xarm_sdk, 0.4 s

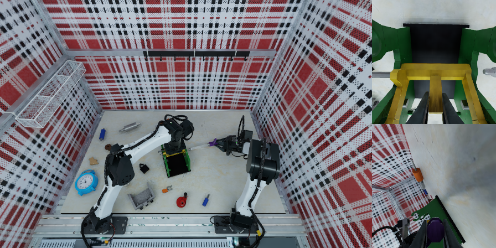R 416 -258 59, 46 80 -37, -47 -14 -87, 20. L 328 -12 110, 17 6 -98, 30 -95 0, 16. Camera -124 -71 879, 65 0 -76, 0 -100 0
right.set_servo_cartesian([416.5, -257.7, 59.1, -113.1, 18.2, -37.7])
right.set_gripper_position(180)
left.set_servo_cartesian([328.4, -11.8, 109.6, -179.8, -10.3, 17.6])
left.set_gripper_position(145)

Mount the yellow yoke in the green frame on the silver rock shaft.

right.set_servo_cartesian([416.5, -257.7, 59.1, -113.2, 18.3, -37.7])
right.set_gripper_position(0)
left.set_servo_cartesian([326.9, -12.6, 106.1, -180.4, -6.5, 17.0])
left.set_gripper_position(0)
